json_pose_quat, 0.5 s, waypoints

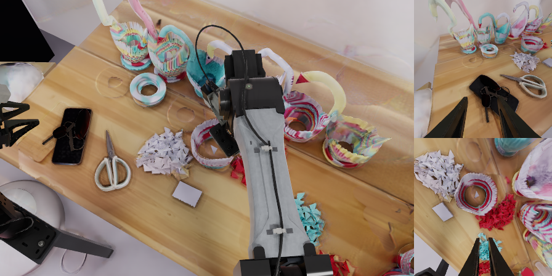R 385 -67 161, 15 9 -98, 89 -45 10, 16. L 224 395 125, 81 -37 -46, -41 -91 1, 50. Camera 112 -144 778, 36 20 -91, 48 -88 0
{"right": {"position": [0.385, -0.067, 0.161], "rotation": [0.001, 0.846, 0.526, 0.090], "gripper": 0.016}, "left": {"position": [0.224, 0.395, 0.125], "rotation": [0.112, 0.836, -0.178, 0.506], "gripper": 0.050}}

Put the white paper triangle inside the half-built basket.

{"right": {"position": [0.381, -0.069, 0.157], "rotation": [-0.006, 0.845, 0.528, 0.084], "gripper": 0.015}, "left": {"position": [0.223, 0.395, 0.125]}}
